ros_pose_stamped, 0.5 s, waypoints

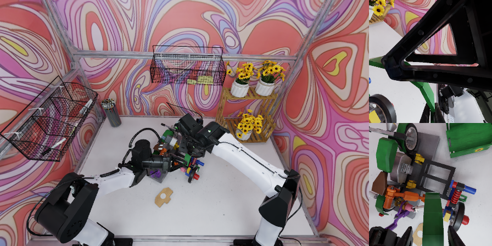R 322 -17 236, 47 15 -87, -15 -96 -25, 38. L 268 2 207, 1 -100 -8, -72 -6 69, 4. Camera -90 15 818, 70 -1 -72, 0 -100 2
right_pose: {position: {x: 0.3224, y: -0.0175, z: 0.2356}, orientation: {x: -0.961, y: 0.104, z: -0.233, w: 0.104}}
right_gripper: {position: 0.0376}
left_pose: {position: {x: 0.2682, y: 0.0024, z: 0.2068}, orientation: {x: 0.678, y: -0.282, z: 0.269, w: 0.624}}
left_gripper: {position: 0.0035}

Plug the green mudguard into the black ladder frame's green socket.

right_pose: {position: {x: 0.3311, y: -0.0156, z: 0.2186}, orientation: {x: -0.962, y: 0.108, z: -0.228, w: 0.107}}
right_gripper: {position: 0.0384}
left_gripper: {position: 0.0000}
